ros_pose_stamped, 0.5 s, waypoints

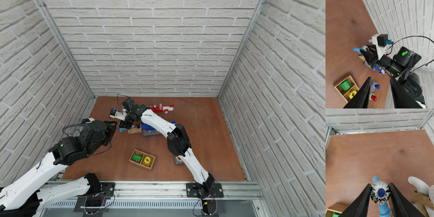R 344 195 158, 11 67 -73, 99 -13 4, 38. L 229 181 305, 83 -15 -53, 42 -45 79, 38. Camera -140 -73 889, 64 1 -77, 1 -100 0
right_pose: {position: {x: 0.3444, y: 0.1953, z: 0.1575}, orientation: {x: -0.696, y: -0.619, z: -0.284, w: 0.228}}
right_gripper: {position: 0.0385}
left_pose: {position: {x: 0.2286, y: 0.1811, z: 0.3052}, orientation: {x: 0.766, y: 0.423, z: 0.376, w: 0.306}}
left_gripper: {position: 0.0379}

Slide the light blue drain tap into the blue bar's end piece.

right_pose: {position: {x: 0.3490, y: 0.2014, z: 0.1429}, orientation: {x: -0.679, y: -0.607, z: -0.356, w: 0.210}}
right_gripper: {position: 0.0000}
left_gripper: {position: 0.0386}
